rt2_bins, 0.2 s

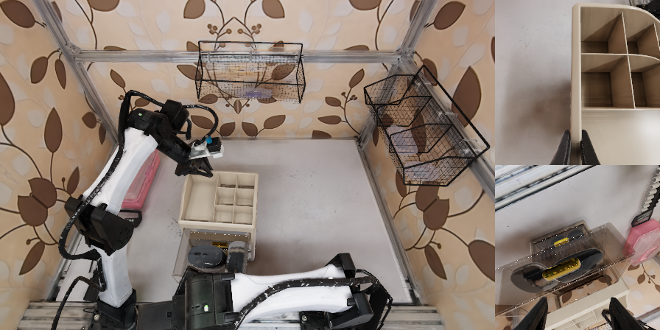R 37 48 260, 53 19 -82, 24 90 36, 61. L 334 65 279, -4 -62 -78, -100 7 0, 9. Camera -129 -58 883, 63 1 -78, 1 -100 -1

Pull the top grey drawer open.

0 134 128 131 140 142 108 87 128 128 128 128 128 128 247
